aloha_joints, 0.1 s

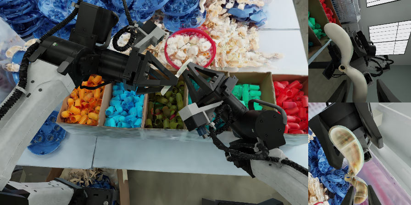R joints 24 78 25 73 -28 -58, 305 -36 355, 56 77 31, 14 -46 88, 21. L joints -18 88 81 -48 77 -27, 260 5 377, -18 -97 -18, -18 -15 97, 45. Camera 60 1 777, 36 7 -93, 9 -99 -4
[-0.308, 1.538, 1.411, -0.838, 1.350, -0.465, 0.48, 0.424, 1.364, 0.443, 1.281, -0.489, -1.004, 0.23]

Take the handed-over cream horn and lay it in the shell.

[-0.316, 1.488, 1.362, -0.776, 1.301, -0.525, 0.43, 0.424, 1.364, 0.443, 1.281, -0.489, -1.004, 0.18]
